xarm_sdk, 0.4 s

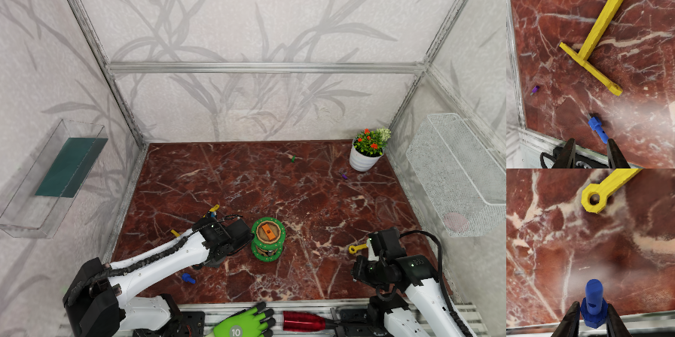R 121 -266 58, 25 15 -96, -34 -91 -24, 23. L 170 226 124, 32 41 -86, -3 -90 -44, 29. Camera -124 66 885, 63 -1 -78, -1 -100 1
right.set_servo_cartesian([121.4, -265.5, 58.4, -166.2, -9.9, -22.9])
right.set_gripper_position(212)
left.set_servo_cartesian([170.4, 225.8, 124.1, -152.7, -15.7, -9.8])
left.set_gripper_position(265)

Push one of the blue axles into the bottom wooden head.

right.set_servo_cartesian([122.0, -261.1, 40.2, -165.9, -10.4, -20.0])
right.set_gripper_position(0)
left.set_servo_cartesian([155.7, 216.5, 110.6, -146.7, -14.2, -7.1])
